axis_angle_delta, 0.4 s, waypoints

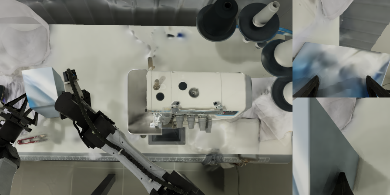R 411 287 118, 50 61 -62, 37 -79 -48, 0. L 388 398 109, 88 -41 -24, 28 4 96, 77. Camera 286 29 925, 15 -1 -99, 1 -100 2

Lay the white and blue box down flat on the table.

right position: -1.6 0.7 3.2; rotation: 0.76 -0.23 0.61 5.3
left position: -0.9 -3.5 1.5; rotation: -0.37 0.85 -0.38 13.1; gripper: 7.6
